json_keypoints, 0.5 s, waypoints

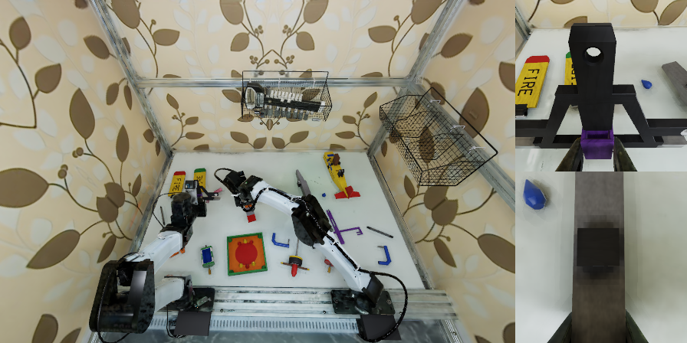R 405 112 34, 44 7 -90, 25 -97 4, 34. L 348 303 125, 86 1 -51, 1 -100 0, 24. Camera -124 31 871, 64 3 -77, 2 -100 -2
{"right": {"points": [353.2, 102.9, 141.4, 398.7, 137.7, 32.5, 412.3, 85.3, 34.9]}, "left": {"points": [244.0, 302.1, 185.6, 347.8, 281.5, 124.9, 347.3, 325.3, 125.0]}}

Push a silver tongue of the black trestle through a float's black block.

{"right": {"points": [350.6, 110.2, 128.7, 409.4, 131.3, 25.7, 412.9, 111.7, 25.6]}, "left": {"points": [250.4, 296.7, 199.1, 365.3, 286.1, 164.8, 365.5, 306.1, 164.8]}}
